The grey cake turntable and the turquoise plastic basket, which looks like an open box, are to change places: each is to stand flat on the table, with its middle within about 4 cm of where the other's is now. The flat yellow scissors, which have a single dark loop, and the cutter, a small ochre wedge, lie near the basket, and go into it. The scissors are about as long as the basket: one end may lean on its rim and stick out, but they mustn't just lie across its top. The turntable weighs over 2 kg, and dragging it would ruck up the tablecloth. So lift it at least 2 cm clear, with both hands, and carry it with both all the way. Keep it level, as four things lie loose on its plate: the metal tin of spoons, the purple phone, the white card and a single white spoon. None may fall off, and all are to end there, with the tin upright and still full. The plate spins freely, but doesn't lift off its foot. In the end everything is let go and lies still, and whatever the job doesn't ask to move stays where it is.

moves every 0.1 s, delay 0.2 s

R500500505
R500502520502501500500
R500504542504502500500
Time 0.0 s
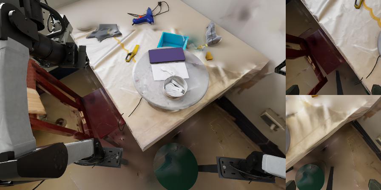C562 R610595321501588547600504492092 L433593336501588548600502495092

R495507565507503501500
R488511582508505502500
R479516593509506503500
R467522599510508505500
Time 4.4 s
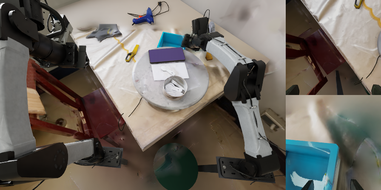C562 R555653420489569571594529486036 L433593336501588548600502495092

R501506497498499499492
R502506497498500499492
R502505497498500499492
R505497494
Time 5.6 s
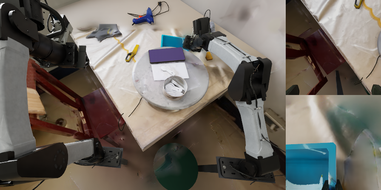C562 R555653415488573568595527487008 L433593336501588548600502495092

R505475502504501502493
R503475502504501502493
R503476504504501502493
R503479504504501502493
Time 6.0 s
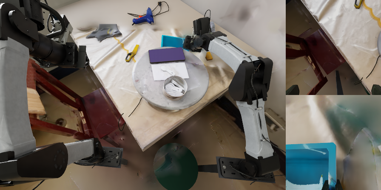C562 R555652415488573567595527487008 L433593336501588548600502495092

R502484504504501501493
R502489504503501501493
R501494503
R500498502
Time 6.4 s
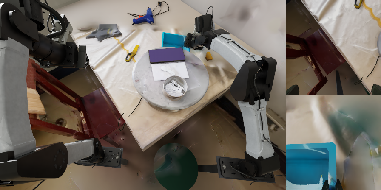C562 R556648415488572569595528488008 L433593336501588548600502495092

R500499502
R500499502
R500499502
hold
hold
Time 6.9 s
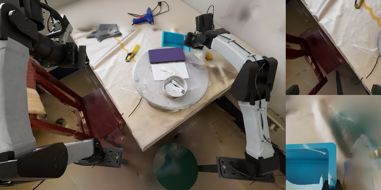C562 R556647415488571569595528488008 L433593336501588548600502495092

hold
R500502500
R500503500
R500503500
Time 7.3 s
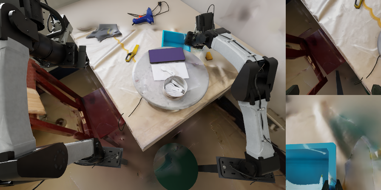C562 R556646415488570570595529488008 L433593336501588548600502495092

R500503500
R500503500
R500504500
R500504500
R500504499
R500505499
R500505499
R510501493498504499493
R520497486498508499493
R531497478498511498493
R539488476499514497493
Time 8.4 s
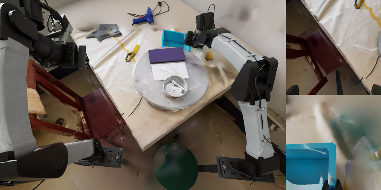C562 R556646416488570570595529488008 L433593336501588548600502495092

R542481475501514497493
R542481476502514497493
R541487474501514497493
R541493473499514496493
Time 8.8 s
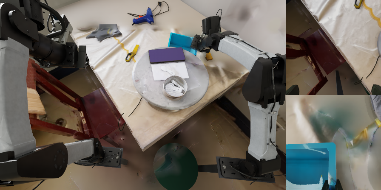C562 R567647408497573568593527475008 L433593336501588548600502495092

R541496473499514496493
R542495474500514496493
R543493476500514496493
R544492477500514496493
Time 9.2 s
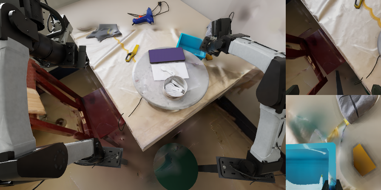C562 R577646402506574567590525465008 L433593336501588548600502495092

R544492479500514496493
R544493479499514496493
R545495481499514496493
R545495481499514496493
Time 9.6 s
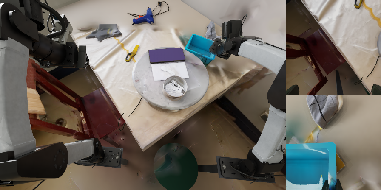C562 R592645396518574565584523451008 L433593336501588548600502495092

R546497481498514496493
R546497482498514496493
R545497484498514496493
R545496486498514496493
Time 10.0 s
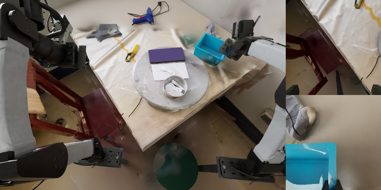C562 R606645393527574561577521440008 L433593336501588548600502495092

R545495489498513495493
R545493493499513495493
R546494496499513495493
R546502496498513496493
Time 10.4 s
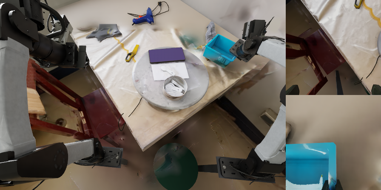C562 R618645390535575556570518431008 L433593336501588548600502495092

R544513495496514496493
R539521494494513496493
R530521494494511497493
R519522496495509497493
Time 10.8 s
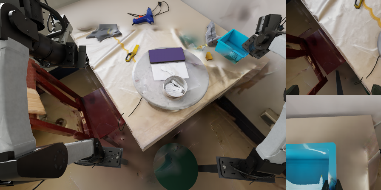C562 R634641390545573552560518422008 L433593336501588548600502495092

R512523497496508497493
R508525497496507497493
R507525496496507497493
R506520497497505497493
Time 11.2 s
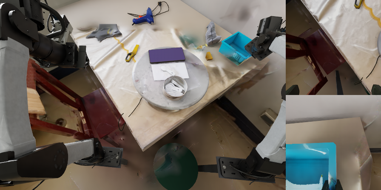C562 R639644390550573547554516418008 L433593336501588548600502495092

R504518497498504497493
R503519497497503498493
R502523494495503498493
R501527493495502498493
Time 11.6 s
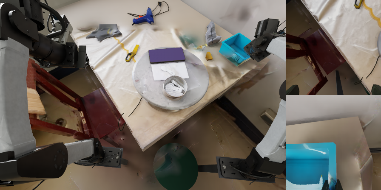C562 R641647390552572545551516416008 L433593336501588548600502495092

R501527493495502498493
R501526492494502499493
R500526491493502499493
R500525491493502499493
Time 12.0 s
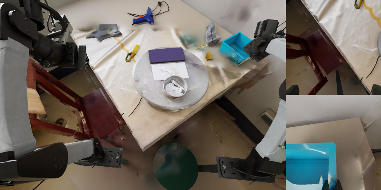C562 R641648391553571546550518415008 L433593336501588548600502495092

R500523491493502498493
R501522491493501498493
R500521491494501498493
R499520492494501499493
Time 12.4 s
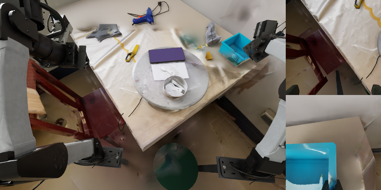C562 R641649391553572545550517415008 L433593336501588548600502495092

R499514495496500499493
R500506497
R500505497
R500504498
